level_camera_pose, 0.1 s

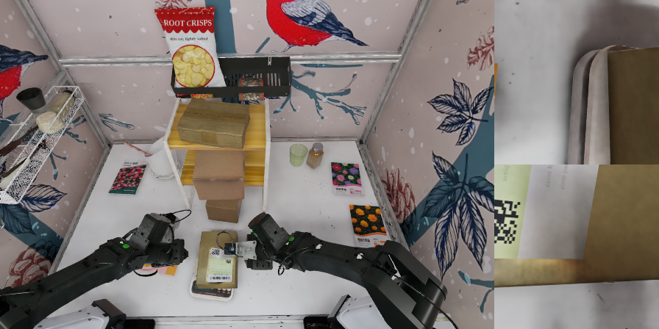R -6 809 334, -50 82 28, 0 -32 95, 46. L -200 810 330, 43 84 32, 90 -44 -4, 0. Camera 876, -1 76 65, 100 1 0
R498702333450582528500468595046 L450703333543584532590456496000

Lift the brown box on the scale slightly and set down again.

R498702333449582528500468595046 L451702332543584533589455498000
